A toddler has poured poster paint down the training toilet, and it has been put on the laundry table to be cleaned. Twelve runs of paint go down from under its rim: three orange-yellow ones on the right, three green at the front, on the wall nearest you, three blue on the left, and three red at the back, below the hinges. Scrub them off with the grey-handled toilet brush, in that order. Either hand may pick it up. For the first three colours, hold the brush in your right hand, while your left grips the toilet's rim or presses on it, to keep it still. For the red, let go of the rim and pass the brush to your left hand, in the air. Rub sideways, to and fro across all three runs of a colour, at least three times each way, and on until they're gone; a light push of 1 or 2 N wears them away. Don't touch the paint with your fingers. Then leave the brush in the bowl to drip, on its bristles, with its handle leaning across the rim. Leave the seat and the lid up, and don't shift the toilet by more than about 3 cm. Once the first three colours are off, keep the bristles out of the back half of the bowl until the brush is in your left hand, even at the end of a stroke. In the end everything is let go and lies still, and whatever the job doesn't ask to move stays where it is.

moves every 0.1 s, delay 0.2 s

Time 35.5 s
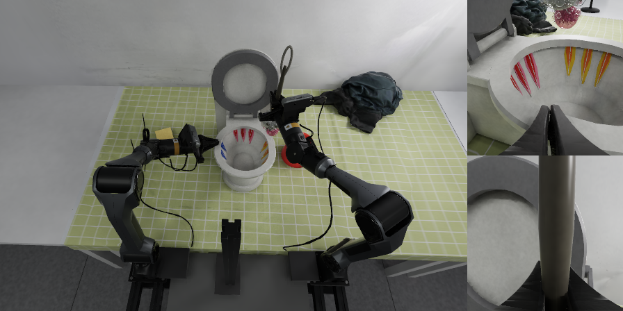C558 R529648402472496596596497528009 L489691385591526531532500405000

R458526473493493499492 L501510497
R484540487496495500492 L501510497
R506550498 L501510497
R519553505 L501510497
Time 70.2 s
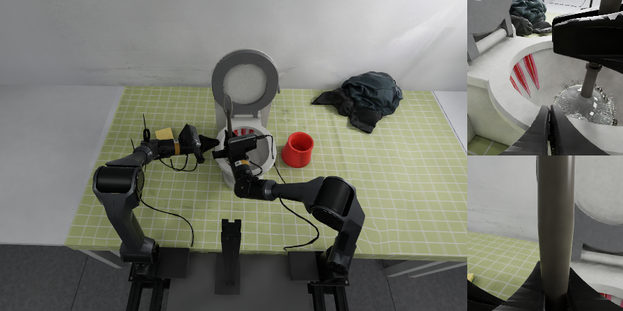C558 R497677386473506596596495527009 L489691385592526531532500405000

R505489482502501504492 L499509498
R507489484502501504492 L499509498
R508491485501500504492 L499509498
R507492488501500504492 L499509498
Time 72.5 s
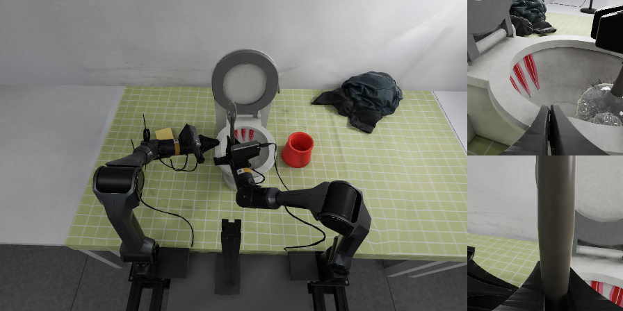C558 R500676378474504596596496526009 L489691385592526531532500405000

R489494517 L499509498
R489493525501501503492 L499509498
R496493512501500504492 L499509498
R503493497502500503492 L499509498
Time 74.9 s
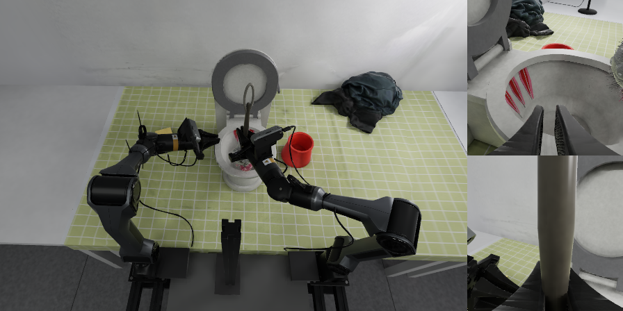C558 R506653371453507588588499547009 L491679382591528530532498405011

R516482512506506499492 L525406473509501486513
R516483512506506499492 L523406468509502485509
R516483512506506500492 L518409464508503484511
R516483513506507500492 L515413461508504484507
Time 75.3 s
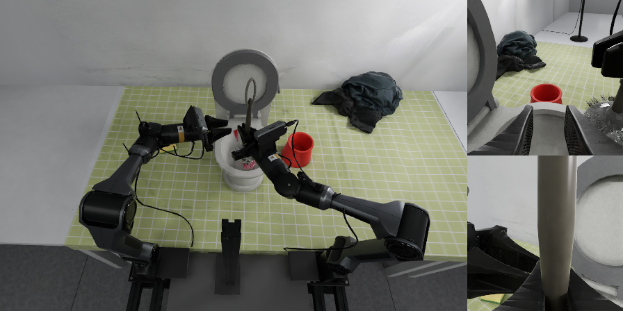C558 R507649370450507586586498550009 L500656376594516530530502405026

R513484510505506500492 L510427466506503486507
R509487507504504500492 L506438470505503489500
R506493504502503500492 L501456480504501492500
R503498502 L499468486504501494500
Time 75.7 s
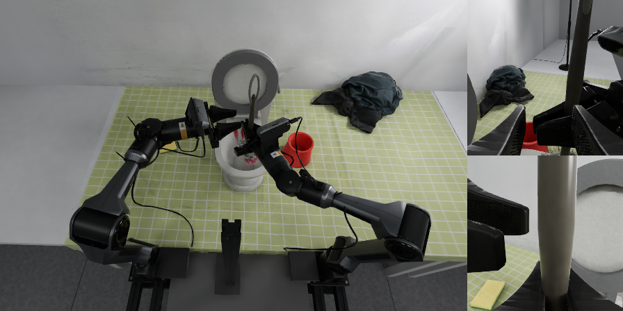C558 R509646372453504588588496547009 L506636366596503526526503404037

L498475490504500495500
L497477491504500496500
L497477492504500496500
L497477491504500496500
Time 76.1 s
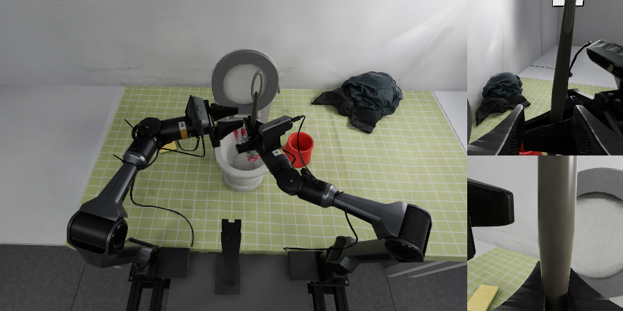C558 R511645373455503589589495545009 L507632364597501526526503403038

L497480493503500496500
L498487495502500497500
L499494498
hold
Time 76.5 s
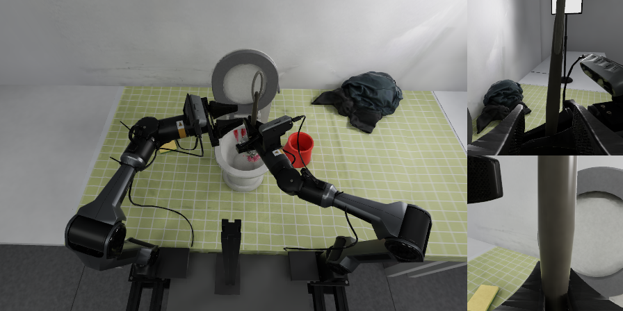C558 R511645373455503589589496545009 L506627362597497526526505404038

hold
hold
L509500502501501501500
L519499503
L530500507500500502500
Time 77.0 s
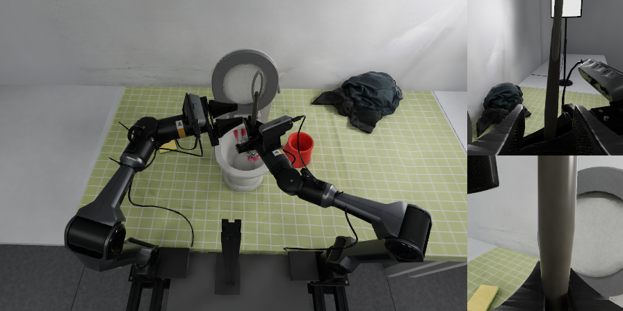C558 R511645373455503589589496545009 L507626362597496526526505404038

L537504512499499504500
L537507514499499504500
L534508515499499503500
L528509513499499502500
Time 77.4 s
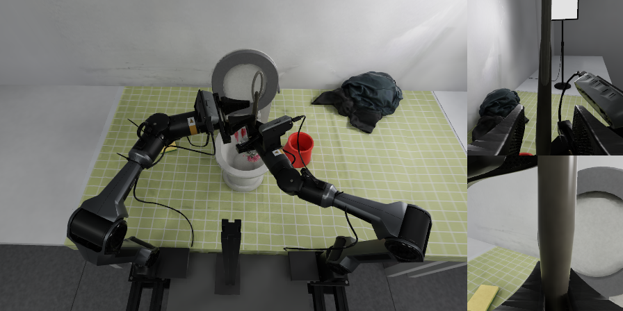C558 R511645373455503589589496545009 L517623362597496524524507403038

L525509512499498502500
L516508509499498502463
L509507507500499502463
L504507505500499502477
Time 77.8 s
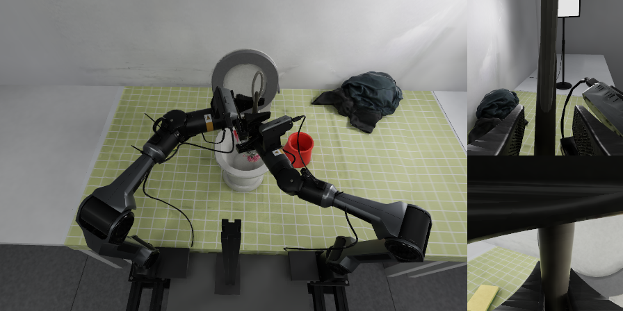C558 R511645373455503589589496545009 L525624365597497525525506403024

L505508502499501502493
L505508502499501502493
L505508501499501502493
R499501500500499500526 L504508501
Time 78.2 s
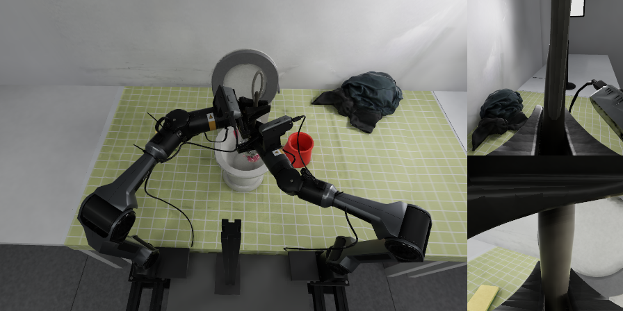C558 R511645373455503589589496545009 L525624366596497526527507404009

R499500500500499500526 L504507500
R499501499500499500519 L503506500
R498501499
R498502499 L497498500
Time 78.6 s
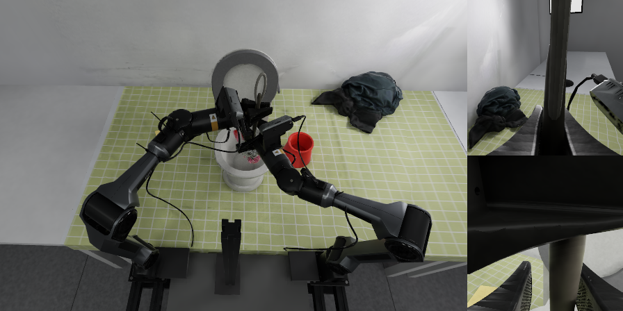C558 R511644373456503590589496545033 L527626366597499525525506403009

R499502499 L497498500
R499502499 L497498500
R505502489 L498497500
R511501478 L498496500
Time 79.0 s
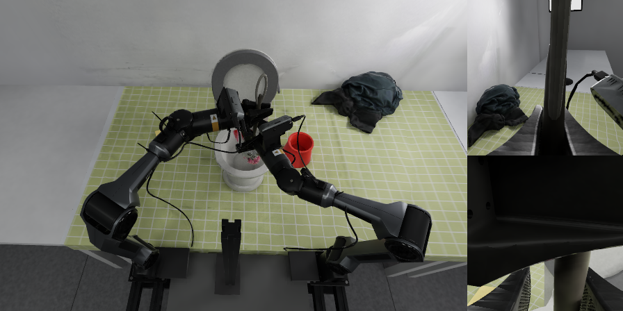C558 R510644373455502589589496545033 L527627366597500525525506403009

R520499463501499500500 L498496499
R527496454501499502500 L499497499
R521483457505492508500 L499497500
R512471463508484514500
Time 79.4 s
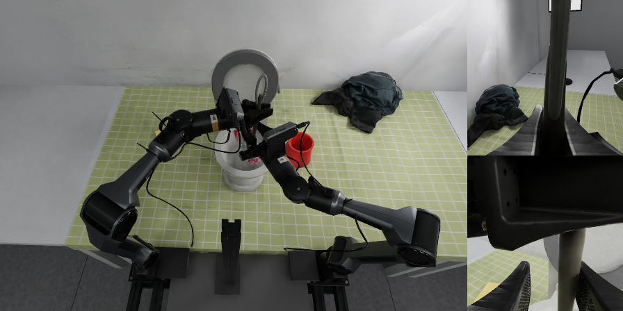C558 R513643365453501588588496547033 L526627365597499525525506403009

R505473465507477513500 L497508508501499501493
R500480462506472509500 L495516515
R506507465499476498500 L493530526502498502493
R513530471493482490500 L493542534502499502493
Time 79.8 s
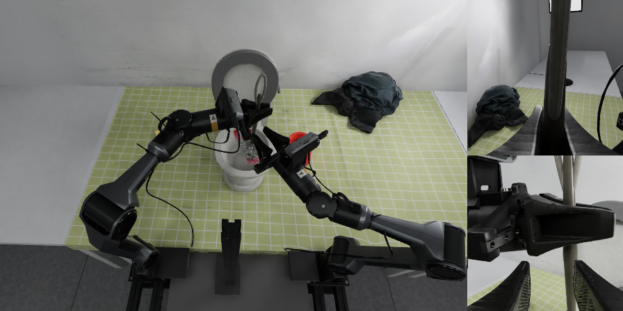C558 R517634352438487578578503563033 L526627366597499526526506404009

R529552483486493482500 L494550539501499503493
R540565492482502478500 L495551541501500502493
R547567497482509478500 L497548541501500502493
R549565498482512480500 L497545540502501501493
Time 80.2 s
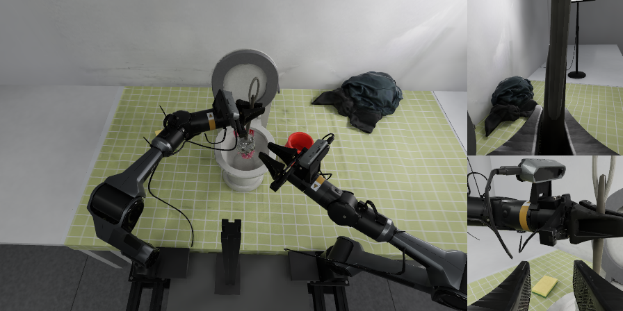C558 R523642343425500566566502575033 L523639378595501530530509405009

R542549500486513485500 L498534533
R534536503490513489500 L497521527
R520520503494509494500 L499506514502502499493
R510509502497505498500 L501499505502502498493
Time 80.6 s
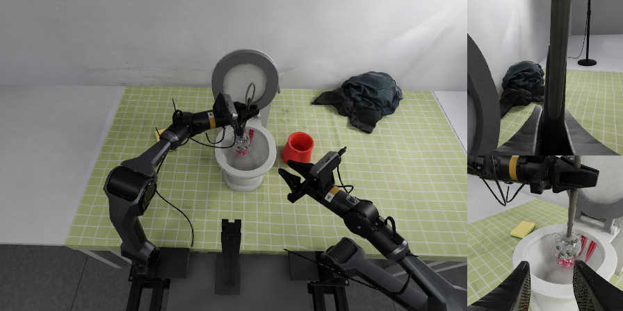C558 R538660342435526572574500567033 L521654391595504531531510405009

R504504501 L502497499502502498493
L502498499
L502498498
L502499498
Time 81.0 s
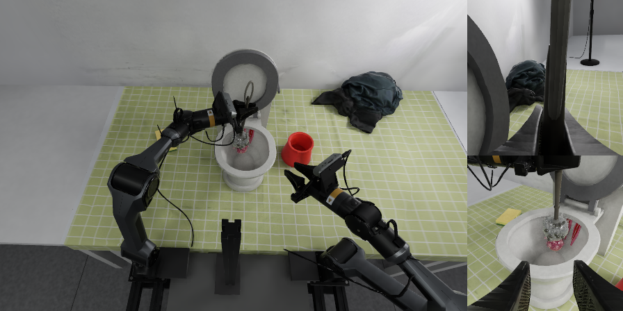C558 R542663343441531575579500562033 L521655394595503532531510406009

L502499499
hold
hold
hold
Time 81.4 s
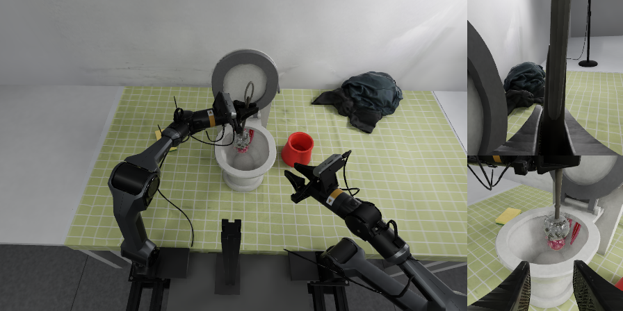C558 R542663343441532575579500562033 L521655393595502530530511405009

hold
hold
hold
hold
hold
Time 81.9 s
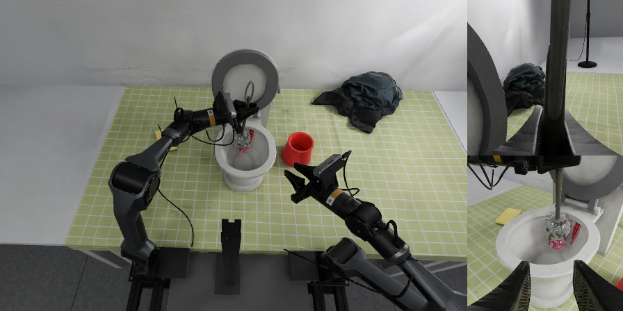C558 R542663343441531575579500562033 L521654393595502530530511405009

hold
L495500502
L490499504
L484499498
L480500492
L493502500
L507502510
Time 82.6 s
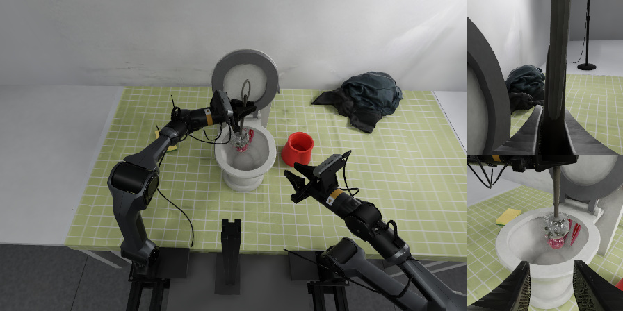C558 R542663343441531575579500562033 L519653394596500530529510405009

L521502512
L528504512501499503493
L531507503500498504493
L533506496501498503493
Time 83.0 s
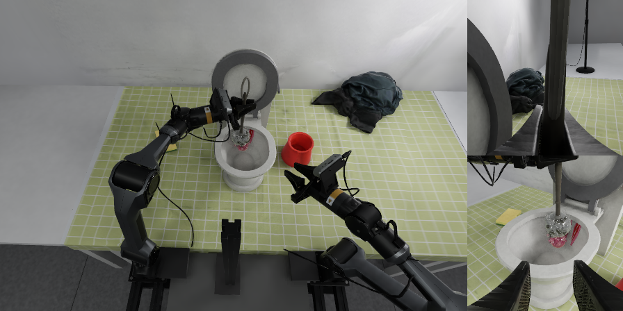C558 R542663343441531575579500562033 L520652395596499528528509405009

L530506489501498503493
L527504484
L511502496
L493502509
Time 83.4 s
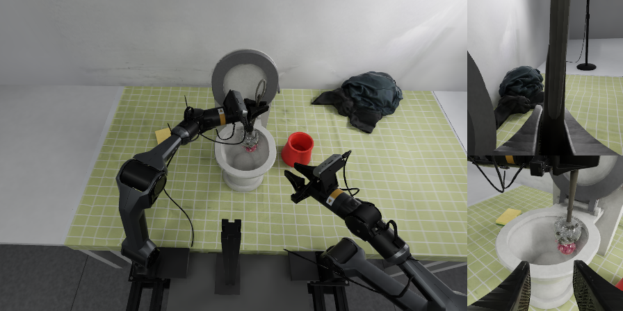C558 R542663343441531575579500562033 L532654393596501529529511405009

L477501513
L468502513
L465503503
L464504495
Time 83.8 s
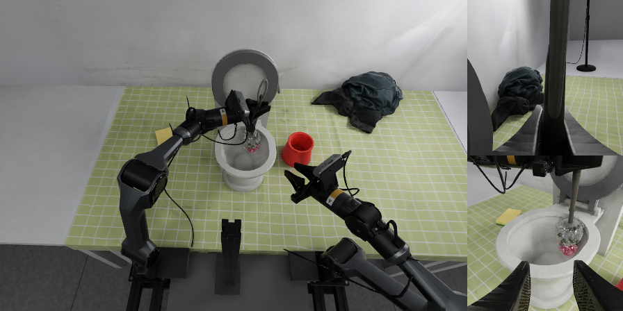C558 R542663343441531575579500562033 L529653395595501530530509405009

L468504489502500503493
L473502485502500502493
L492502496502500502493
L507502509502500503493
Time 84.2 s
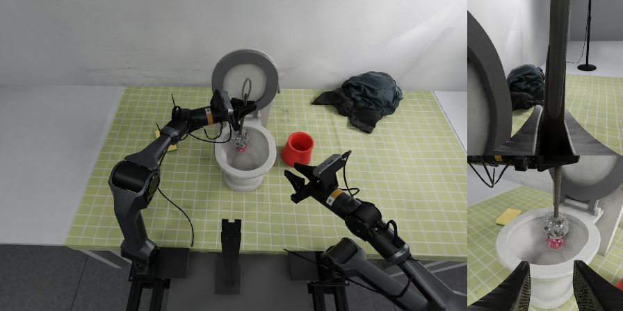C558 R542663343441531575579500562033 L518653394596500530529508405009

L521503512501499503493
L528505511501499503493
L531507503501498503493
L532506497501498503493
